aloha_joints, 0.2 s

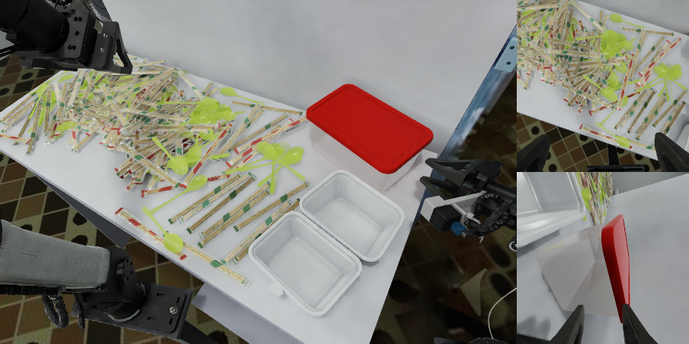R joints -5 90 11 58 -55 -94, 295 -196 106, 60 77 -20, 31 1 95, 36. L joints 12 76 99 -84 6 12, 272 349 325, 48 -1 -88, -2 -100 0, 94. Camera -82 -5 583, 57 20 -80, 20 -97 -10
[0.212, 1.334, 1.724, -1.473, 0.111, 0.201, 1.00, -0.086, 1.568, 0.192, 1.010, -0.964, -1.638, 0.38]

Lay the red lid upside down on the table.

[0.212, 1.334, 1.724, -1.473, 0.111, 0.201, 1.00, -0.011, 1.781, 0.187, 1.440, -0.853, -1.669, 0.38]
